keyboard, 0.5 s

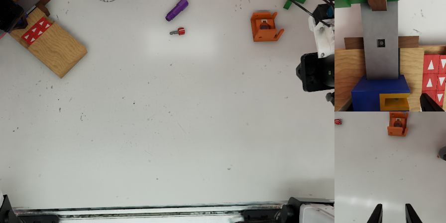R 306 652 300, -7 91 41, 99 0 15, 30. L -349 792 498, 19 96 21, 76 -1 -65, 72. Camera 854, 4 95 31, 100 -4 0

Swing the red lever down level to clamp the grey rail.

-
